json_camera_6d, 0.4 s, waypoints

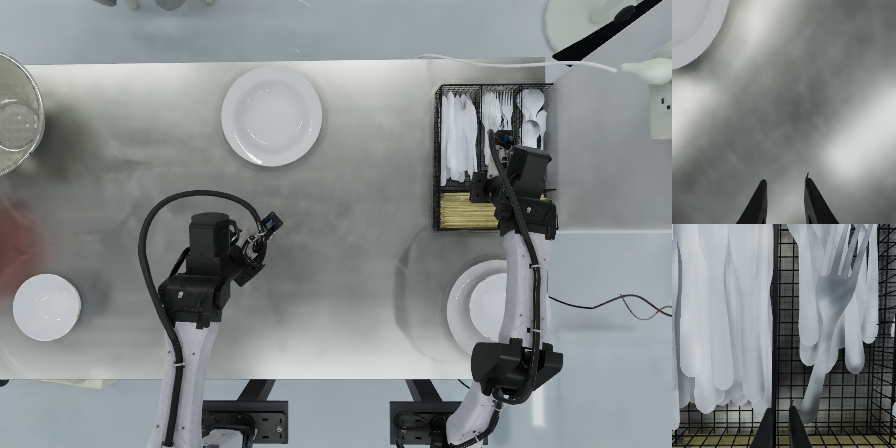R 326 -104 908, 2 -38 93, 100 1 -1, 9. L -171 37 824, 18 -27 95, 67 74 9, 23. Camera 961, -2 -2 -100
{"right": {"position": [0.326, -0.104, 0.908], "rotation": [0.002, -0.927, -0.376, 1.000, 0.008, -0.015], "gripper": 0.009}, "left": {"position": [-0.171, 0.037, 0.824], "rotation": [0.721, -0.619, -0.312, 0.670, 0.737, 0.087], "gripper": 0.023}}

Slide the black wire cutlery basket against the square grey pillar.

{"right": {"position": [0.321, -0.099, 0.883], "rotation": [-0.007, -0.923, -0.384, 1.000, -0.002, -0.015], "gripper": 0.024}, "left": {"position": [-0.171, 0.037, 0.824], "rotation": [0.721, -0.619, -0.312, 0.671, 0.737, 0.088], "gripper": 0.024}}
